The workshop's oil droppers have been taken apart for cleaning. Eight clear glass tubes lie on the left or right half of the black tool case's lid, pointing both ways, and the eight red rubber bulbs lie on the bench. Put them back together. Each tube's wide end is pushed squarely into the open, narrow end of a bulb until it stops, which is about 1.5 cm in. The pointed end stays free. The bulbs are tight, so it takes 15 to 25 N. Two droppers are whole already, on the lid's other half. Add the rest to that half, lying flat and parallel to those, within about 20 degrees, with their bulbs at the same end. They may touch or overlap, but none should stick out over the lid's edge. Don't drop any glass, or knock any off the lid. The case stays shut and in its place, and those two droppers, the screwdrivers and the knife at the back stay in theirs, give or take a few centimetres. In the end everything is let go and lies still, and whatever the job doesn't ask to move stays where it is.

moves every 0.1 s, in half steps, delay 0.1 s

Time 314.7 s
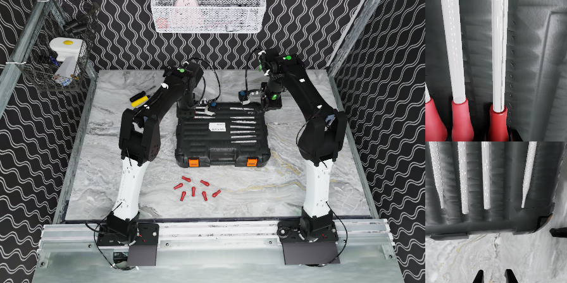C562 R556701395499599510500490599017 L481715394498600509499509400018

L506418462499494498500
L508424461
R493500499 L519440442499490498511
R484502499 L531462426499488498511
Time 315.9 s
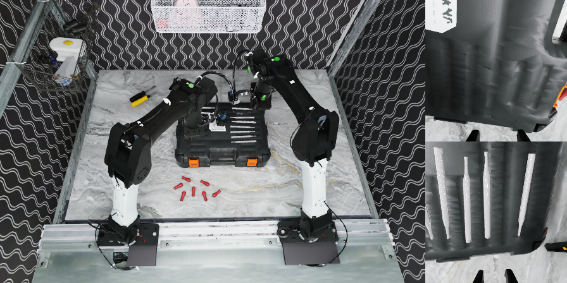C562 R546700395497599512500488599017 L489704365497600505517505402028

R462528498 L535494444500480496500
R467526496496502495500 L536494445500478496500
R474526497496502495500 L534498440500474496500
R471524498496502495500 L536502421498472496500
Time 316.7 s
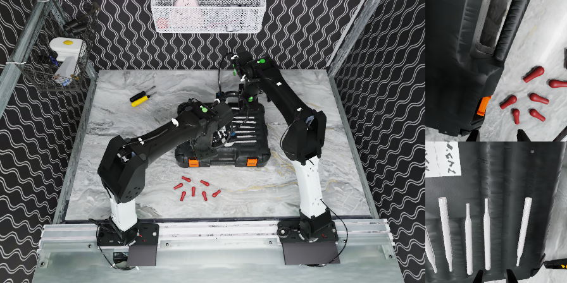C562 R536702395496599512500488599017 L497705345497600503536504407028

R488524499496502495500 L530500437498480496500
R496524495495502494500 L532504441497478495500
R499522494495500494500 L530514437497474495500
R500522496496500495500 L533520425496474497500
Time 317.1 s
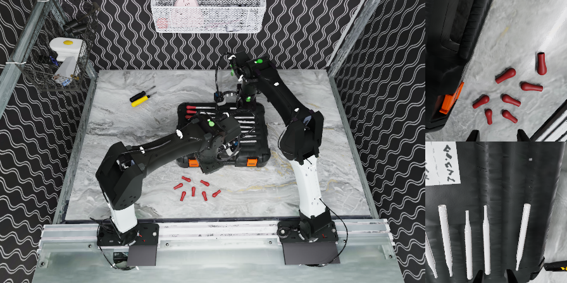C562 R534703395496599512500488599017 L501706336497600502543503410028

R500522496497500495500 L537534428496476497500
R498522496497500495500 L532542445497476495500
R499520498 L525548459497476495500
R498512501 L520532477499482494500
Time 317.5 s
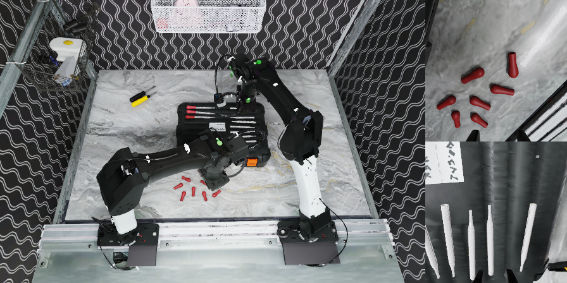C562 R535704394498599511500489599017 L505712323496600500552502415028

R499510503 L522526490501486493500
R501508502 L521526492500490496500
R501506502 L514530493498492496500
L512530492499494498500
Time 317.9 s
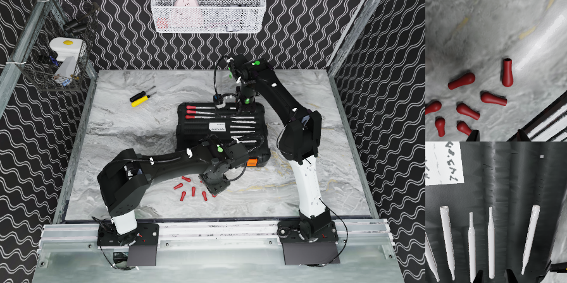C562 R535705394499599510500490599017 L506717322498600500558501419028

L510530493
L510528493498496501500
L510528493
L507532492
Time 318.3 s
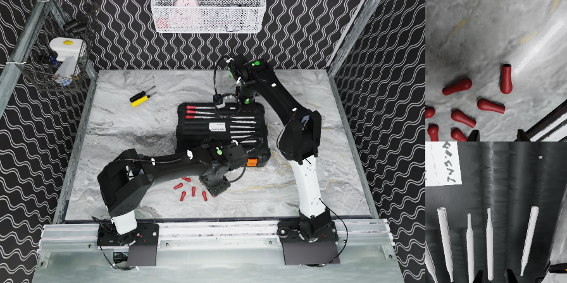C562 R534706394499599511500489599017 L506719322500600501561501421028

L506532493
L506526493
L506520493
L506516493
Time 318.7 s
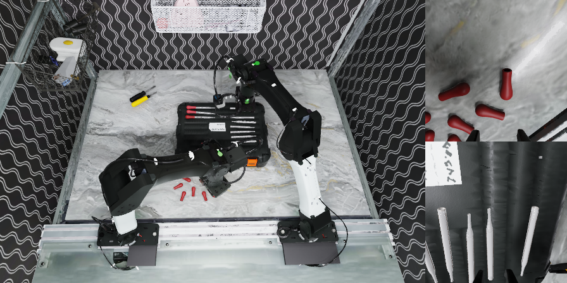C562 R534706394499599511500489599017 L507721322500600501561501421028

L503516492
L502516490495500504500
L502516490495500504500
L503514492
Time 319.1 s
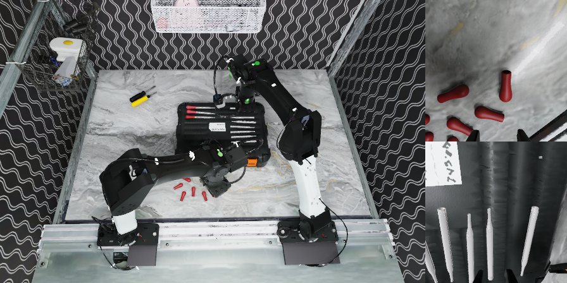C562 R534706394499599511500489599017 L507722322500600501561501421028

L502508495
hold
hold
hold
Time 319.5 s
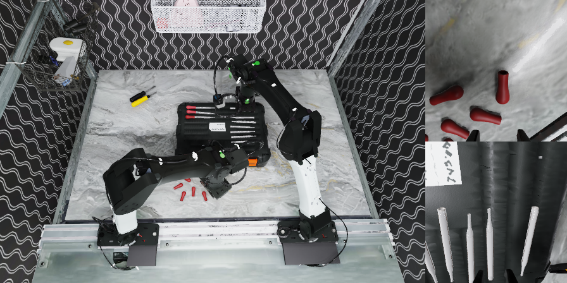C562 R534706394499599511500489599017 L507724321498600499561500421028

R497508499 L504506498
R497516499 L505512496
R496522500496500500500 L505524496
R495520503496500500500 L502532495
R493514503495500498500 L501534497
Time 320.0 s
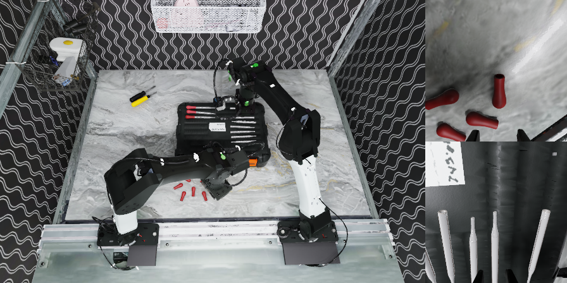C562 R535709394500600508500492600017 L508725320499600499561500421028

R495510503492500497500 L502530499
R496508500 L503530501
R497510495 L503530501
R500508491 L501526502
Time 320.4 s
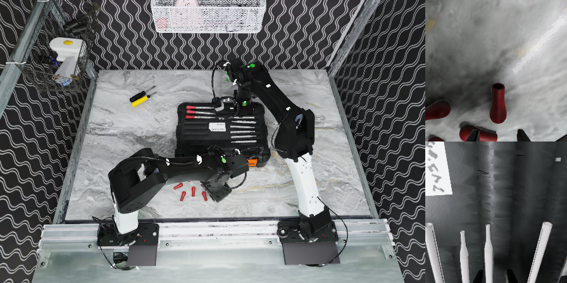C562 R534712395502600506500494600017 L508730320498600499561500421028

R500510491 L503522501
R498508496 L503520501
R496504500 L501516502
R495500503 L498516501
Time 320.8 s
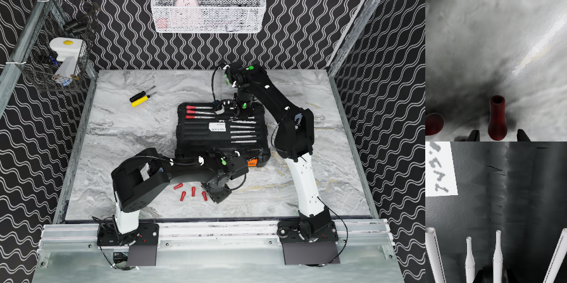C562 R535715394503600503500497600017 L508733320499600499561500421028

R493502503 L498518501
R495504503 L497518499
R495506503 L497518499
R494506501 L497512499
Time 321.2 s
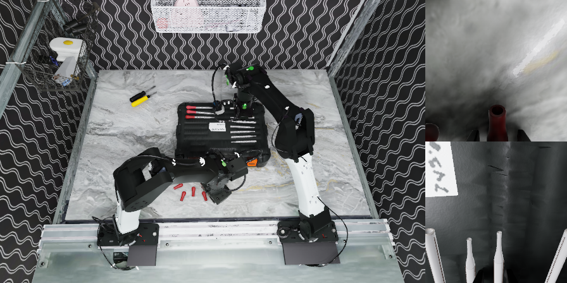C562 R535715393503600504500497600017 L508735320499600499561500421028

R496506500 L497512499
R496506500 L497512499
R496506500 L496512500
R496506500 L495512498
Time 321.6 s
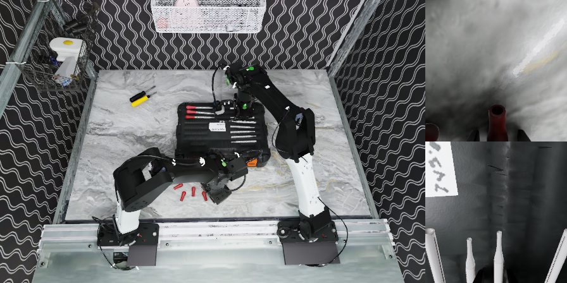C562 R535715393503600504500496600017 L508735320499600499561500421028

R496506500 L495512498
R496506500 L495512498
R496506500 L495512498
R496506500 L495512498
R496506500 L495512498
R496506500 L495512498
R496506500 L495512498
R496506500 L495512498
R496502500501500502495 L496506497499500503492
R496500500501500502495 L497500499499500503492
R496500502501500502493 L498500501501500502487
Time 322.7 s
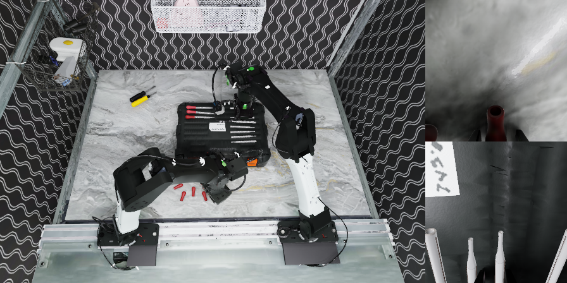C562 R535715393503600504500496600014 L508736320499600499561499421023

R495502504 L496500502501500502491
R495500504 L496500502501500502495
R496500506 L496500502
R496500506503500501493 L496500502501500502488
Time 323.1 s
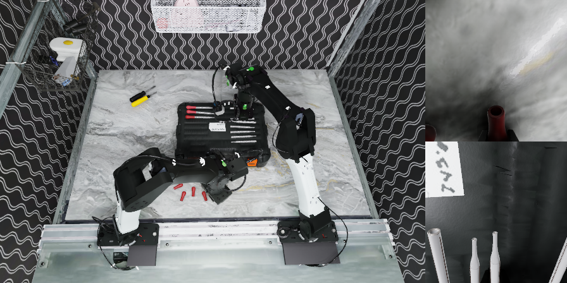C562 R535716393502600503500497600007 L509736320499600499561499421013

R496500506503500501493 L496500502501500502488
R496500506503500501495 L496500502501500502491
R496500506 L496500502501500502491
R496500506 L496500502501500502491
R496486506505500502496 L497490499
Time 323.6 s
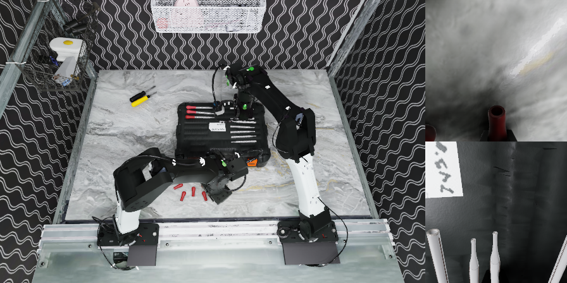C562 R535716393502600504500496600005 L509736320499600499561499421010

R498470501508500503496 L498478501
R497450499509506509496 L498458501500498500491
R497432499509512514496 L501440502
R495426498504524522496 L507420506501492488491
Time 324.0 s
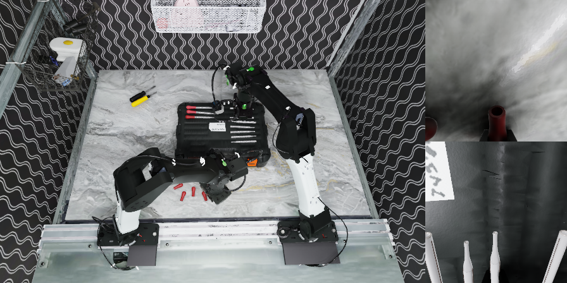C562 R534715394501600506501494600005 L507734319497600497562500421010

R494418496502534528496 L507406506502484481491
R491416495500540533496 L508400507502478475491
R493416494496544535496 L508400512500472471491
R489420496495546536496 L508408521498470468491
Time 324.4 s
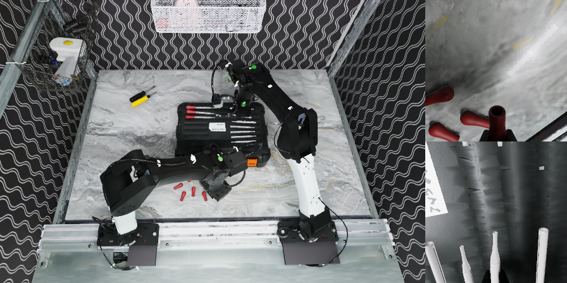C562 R532712395492600506516495599005 L508723319504600499566497425010

R483426497493546537496 L510414526495468467491
R480430496491546537496 L512422534495468467491
R478430495491546537496 L514428540495470465491
R479430497488546536496 L518438547494472463491
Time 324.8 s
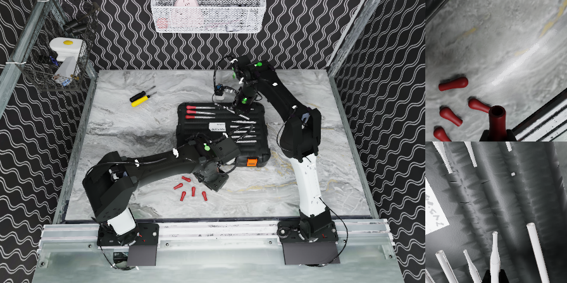C562 R529710395480598503538505592005 L507714324516599499576487437010

R479432497488544536496 L518442553493472461491
R479436497487544537496 L523446558495472460491
R478438499486544535496 L528448560496474458491
R479440497484544536496 L532448563497474455491
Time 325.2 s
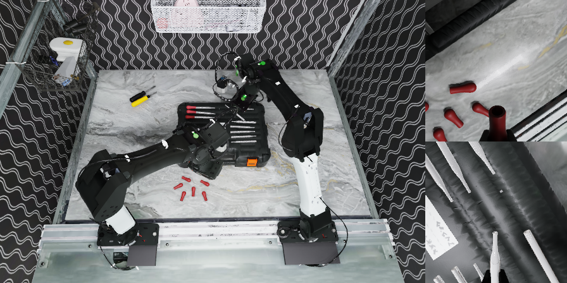C562 R526708396467595502556518581005 L506710331527596497584474452010

R479440497481542535496 L532450564497476455491
R479442497479542536496 L531450567495476456491
R478438499479542536496 L531452565495476456491
R478442499477540535496 L532454569493478457491
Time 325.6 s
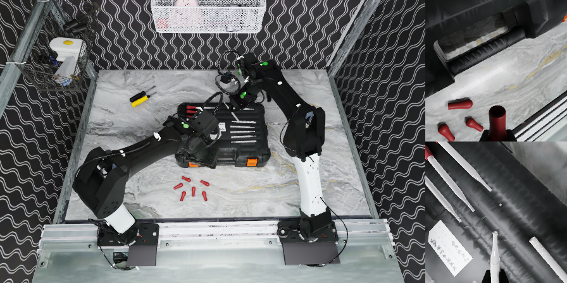C562 R523708397456590500568534565005 L507707339542591497585460467010

R477438498477540535496 L531458571491478458491
R476436500477538535496 L531460576489478459491
R477440498474538534496 L529460577489478457491
R476436500472536535496 L529458581490480456491
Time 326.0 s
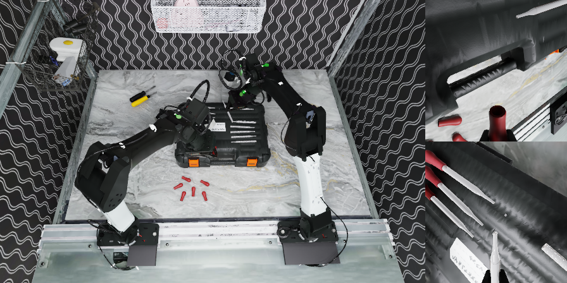C562 R519707397445583498574550545005 L508706349555583498582445483010

R476438500471536533496 L529458586490482456491
R473440499471534533496 L527460587492484460491
R474446497471532531496 L527460580494488463491
R480448496477524526496 L524462560496492469491
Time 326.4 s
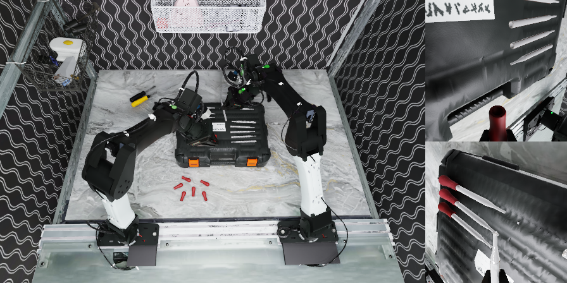C562 R515706397434575496573565522005 L509705360567574499574433498010

R481448498481522525496 L522464552499496474491
R483450497484518523496 L517468545503498479491
R484454494485516520496 L514470544505500482491
R487454495492512517496 L512474539506500484491
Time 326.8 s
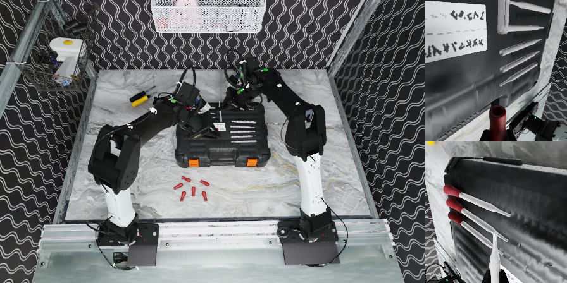C562 R512708397428570494570572504005 L511704367572569499569428504010

R488452497498506514496 L511474532507502486491
R489452496503504512496 L511476528507502488491
R489450496505502511496 L510476526508502489491
R490452493506500508496 L509478524508502489491
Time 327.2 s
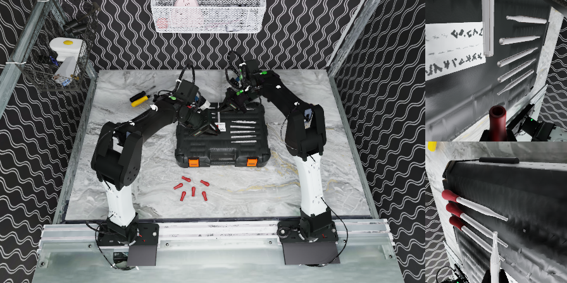C562 R511709397426567494567574497005 L511704370574568499568427506010

R492446493506498508496 L507480525508502489491
R493444494508498507496 L507482523508502489491
R496444495508498507496 L507480523508502489491
R496444495508498507496 L508478523508504489491
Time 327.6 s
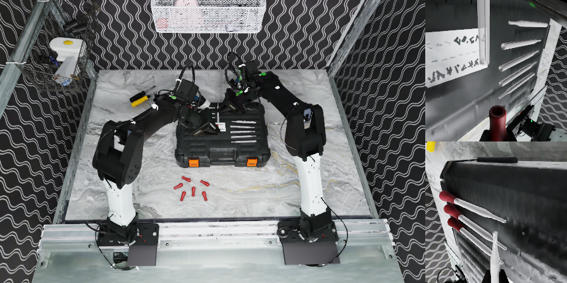C562 R511710397426567495567574496005 L511705371574568498568427506010

R496444495508498507496 L509476520511504490491
R496448495508498507496 L508476518511504490491
R497458495505498506496 L507476514509504491491
R498478496 L507476514509504491491
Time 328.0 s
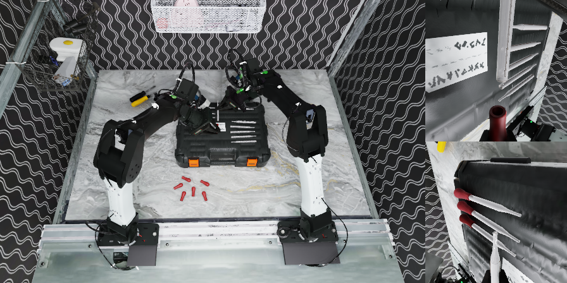C562 R510704397424565496565576498005 L511705372574567498567426506010

L507478514509502491491
R502508499 L505486511508502494491
R500508500 L504492505
R501508502 L503496501
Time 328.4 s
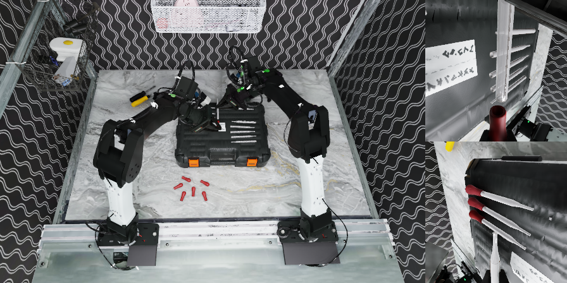C562 R510702396423564496564577499005 L512703373576565500565424503010

R501508502
R501508502
R501510502
R501510502
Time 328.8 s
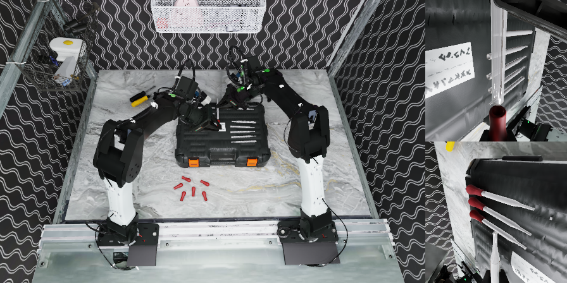C562 R510702396423564496564577499005 L513702374577564500564423502010

R501508502
R501508502
R501510502 L499500503
R500510500 L499502507
R500510500 L498502510
R500510500 L499502512
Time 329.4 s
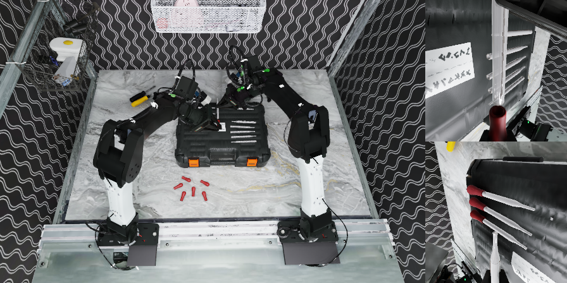C562 R510702396423564497564577499005 L513702374577564501564423502010

R500508500 L499502512
R500504500 L498506510
L496510506
L497510504
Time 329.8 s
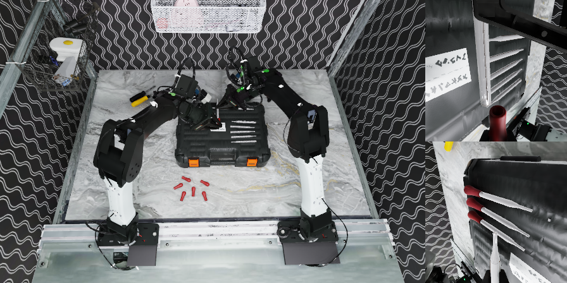C562 R510703396423564496564577499005 L513701375577564502564423500010

L496510502
L496510502
L498508501
L498504501
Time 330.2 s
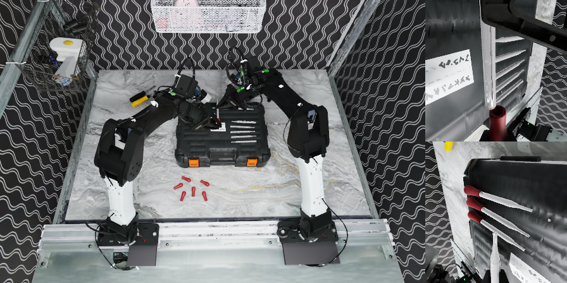C562 R510703396423564496564577499005 L513702375577564501564423501010

hold
hold
hold
hold
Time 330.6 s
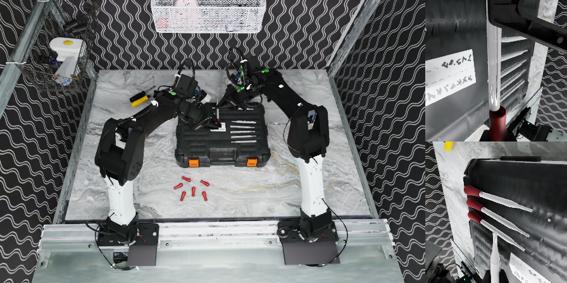C562 R510703396423564496564577499005 L512703375576565500565424502010

hold
L500502500
L500506500
L499504503
L500504504
L499504507
L502502508
L502500508
L501500506
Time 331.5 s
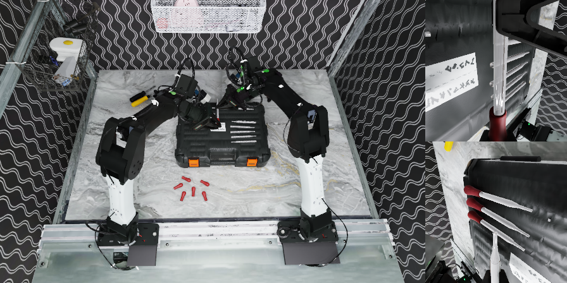C562 R510703396423564496564577499005 L512703376576565500565424502010

hold
hold
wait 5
R500500496 L499500512
R500500491 L500500518
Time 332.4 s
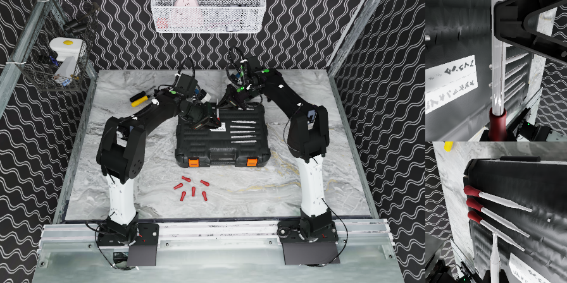C562 R510703396423564496564577499005 L512703377576564500564424502010

R501502488 L500500518
R501498484496500500496 L500496520
R501492479493500499496 L500490524510500498491
R501486478493500499496 L499486531513498499491
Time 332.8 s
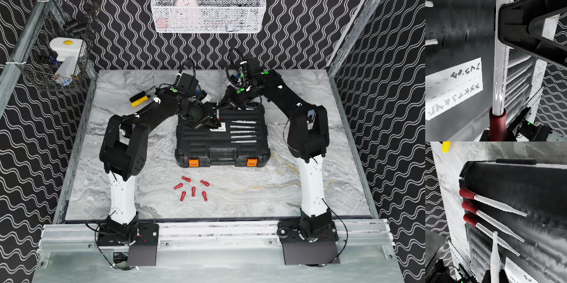C562 R510704397424565497565576499005 L512705377576565497565424505010

R500488476493498499496 L499486531514498498491
R500486476491498500496 L500486529514498498491
R502486475491498500496 L500484529514498498491
R499486474492498502496 L500484529514498498491
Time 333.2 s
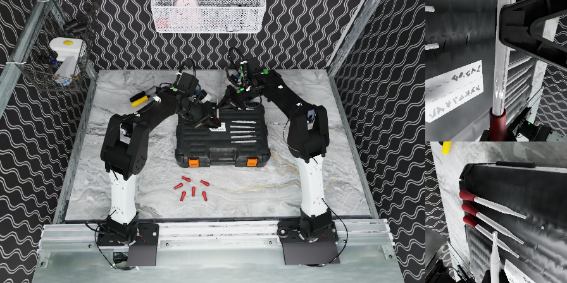C562 R510705397424565498565576500005 L512705378576565497566425505010

R501486473491498500496 L500484529514498498491
R501486473491498500496 L500484529516498497491
R501486473489498501496 L500484529516498497491
R501486473489498501496 L500486529514498498491
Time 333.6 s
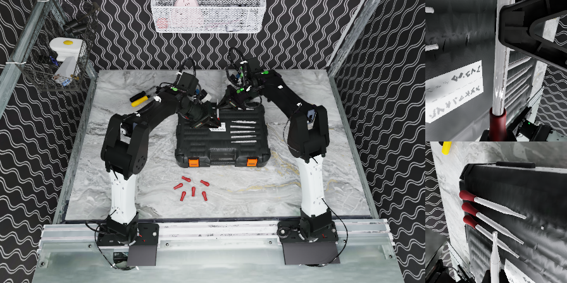C562 R510704397424565498565576500005 L512705378576565497566425504010

R499488474489498501496 L498486529514496498491
R497490475489498501496 L498488529514496498491
R494498474489498501496 L498494528513496499491
R494500472487498501496 L495496527512496501491
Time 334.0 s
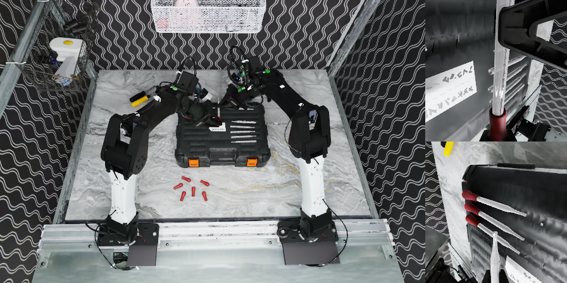C562 R511703398424565499565576500005 L513704378577564496564423503010

R494500472487498501496 L495496527512496501491
R493500475489496501496 L496496529512494501491
R491502476489496501496 L493498528512494501491
R491502476489496501496 L493500528512494501491
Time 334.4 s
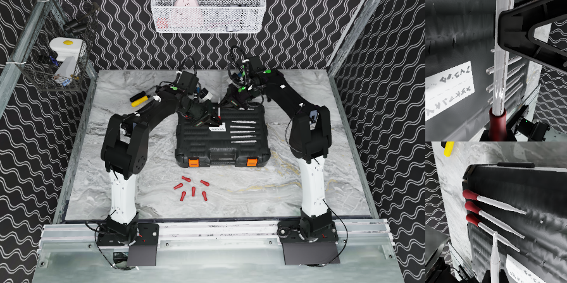C562 R511702397424565499565576500005 L513703378577563496563423502010

R491502476489496501496 L493500528512494501491
R491504476489496501496 L494500525510494502491
R491504476489496501496 L494500525510494502491
R491504476489496501496 L494500525510494502491
R491504476489496501496 L494500525510494502491
R491504476489496501496 L493500523510494502491
R491504476490496502496 L493500523510494502491
R491504476489496501496 L495500522510494502491
R491504476489496501496 L495502522510494502491
R491504476490494502496 L495502522510494502491
R491504476490494502496 L495502522508494503491
R491504476490494502496 L494502520508494503491
R491504476490494502496 L494502520508494503491
R491504476490494502496 L494502520508494503491
R491504476490494502496 L494502520508496503491
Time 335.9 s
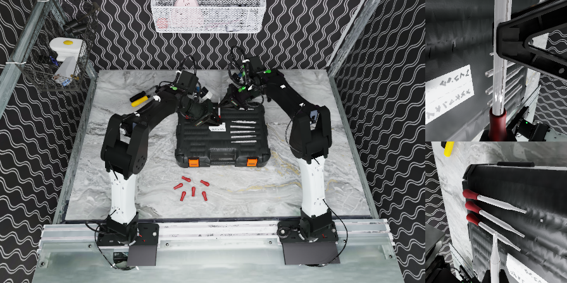C562 R512702397424565499565576499005 L513703379578563497563422501010

R491504476490494502496 L493502519508496503491
R491504476490494502496 L493502519508496503491
R491504476490494502496 L493502519508496503491
R491504476490494502496 L495502518508496503491
R491504476490494502496 L495502518506496504491
R491504476490494502496 L494502516505496502491
R491504476490494502496 L494500516505496502491
R492504477490494502496 L494502516505496502491
R492504477490494502496 L494500516505496502491
R492504477490494502496 L494500516505496502491
R492504477492494502496 L494500516505496502491
R490504478492494502496 L493502514505496502491
R492504477492494502496 L493500514505496502491
R490504478492494502496 L493502514505496502491
R490504478492496502496 L493502514505496502491
R492504477492494502496 L493502514505496502491
R492504477492494502496 L493502512504496503491
R490504478492494502496 L494502511504496503491
R490504478492494502496 L494502511504496503491
R490504478492494502496 L494502511504496503491
R490504478492494502496 L494502511504496503491
R490504489495494503514 L494502505501496502491
R489504501498494501512 L495502498496496502491
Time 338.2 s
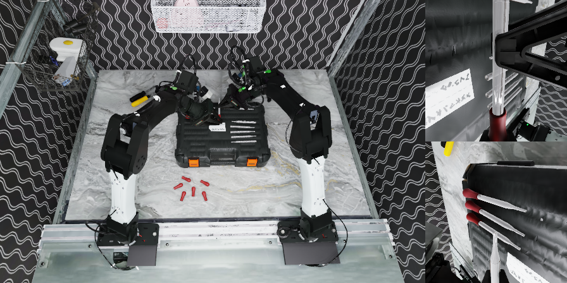C562 R512702397424565499565576499006 L513703380578563499563422500010

R489504501499494503509 L494502496496496502491
R498506528512500501500 L500508467482502504491
R514504535512502501500 L509510454479506503491
R526494536512502501500 L510512451478506504491
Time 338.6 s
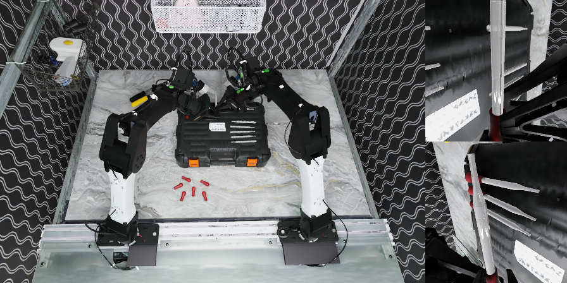C562 R510701392424564493565576496017 L511702387577563508563423497010

R538484535514500498500 L508504452486512509491
R549478534518498496500 L506498451492518515491
R553482533528488489500 L489500452500524524491
R556490531538482482500 L475506452507530530491
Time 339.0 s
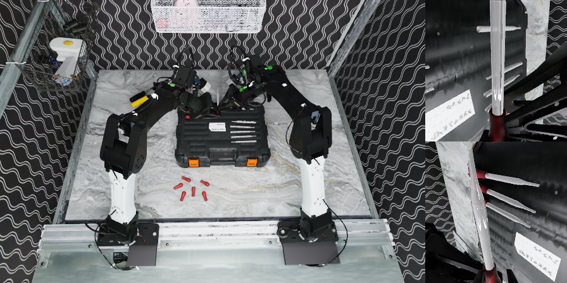C562 R512697392424564491564577499017 L512699387576564508565424491010

R563502530545478474500 L465516453509534533491
R560510534550474470500 L460528444506538537491
R557504542555470472500 L462538434503542539491
R554498550560468472500 L465546430499544540491
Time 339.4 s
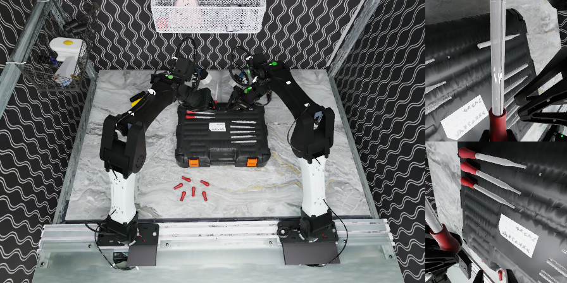C562 R518697388431571487570570514017 L508695391569571514571437469010

R554506550558468473500 L464550428497544541491
R556512549557466471500 L464548428495546542491
R554510550554466470500 L465546426494546543491
R552504551555464472500 L468544427493548541491
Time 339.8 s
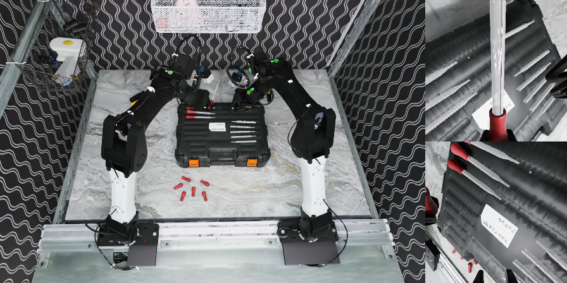C562 R523698387440579487572560535017 L504695391560579515574453451010

R551500553555462472500 L469544424491548542491
R551504551553462471500 L468544422491550542491
R551502551553460471500 L468544422488550541491
R548500550551460472500 L470544421486552542491
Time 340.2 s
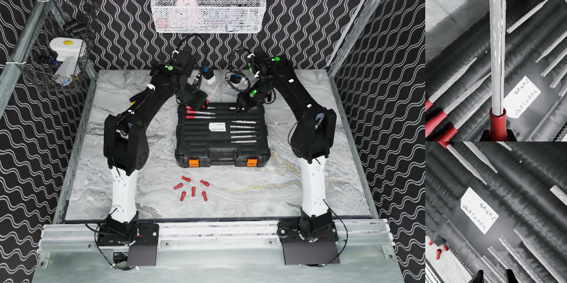C562 R529699387453588488568544559017 L498696393546587517569476432010

R545498549551458472500 L472542422485552543491
R545496549548458471500 L473542420484554541491
R545496549546456472500 L473540418482554542491
R547500549544456471500 L468540418480554542491
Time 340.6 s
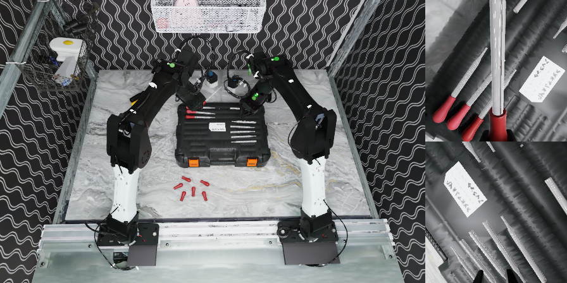C562 R533700386464593490559531575017 L495697393536592517558493419010

R547500549541456470500 L469540420478554543491
R547498549541456470500 L466540419476554542491
R550500545538454469500 L465540417474554543491
R552502544537454470500 L464540418474554543491
